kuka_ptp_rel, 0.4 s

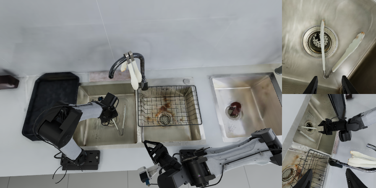R joints 108 55 33 -26 50 -43, 46 -39 182, 59 66 -48, 41 26 87, 59. L joints -29 106 40 -18 0 -57, 241 178 -52, 10 -5 -99, 46 -88 9, 42. Camera 10 -13 885, 37 0 -93, -1 -100 -1

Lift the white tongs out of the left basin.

R: GRIP(59.8)
L: PTP_REL {A1 0.17, A2 1.23, A3 -0.42, A4 1.64, A5 0.33, A6 0.24}
L: GRIP(41.8)
